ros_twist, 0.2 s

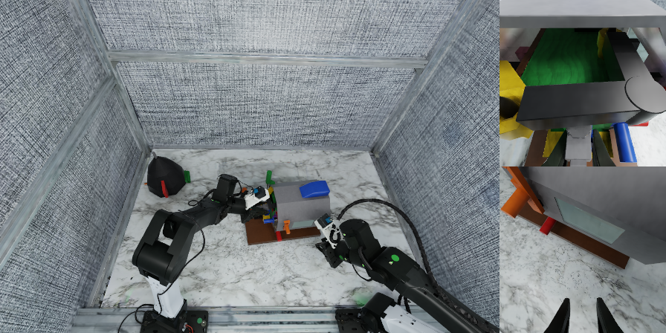R 203 -162 134, 51 36 -78, 57 -82 -1, 26. L 341 16 116, 12 -90 -43, -99 -13 -1, 22. Camera -92 98 900, 63 -3 -78, -1 -100 3

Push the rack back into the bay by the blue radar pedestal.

right_twist: {linear: {x: 0.000, y: 0.000, z: 0.000}, angular: {x: 0.00, y: 0.00, z: 0.00}}
right_gripper: {position: 0.026}
left_twist: {linear: {x: 0.004, y: -0.036, z: 0.005}, angular: {x: -0.01, y: 0.00, z: -0.01}}
left_gripper: {position: 0.018}
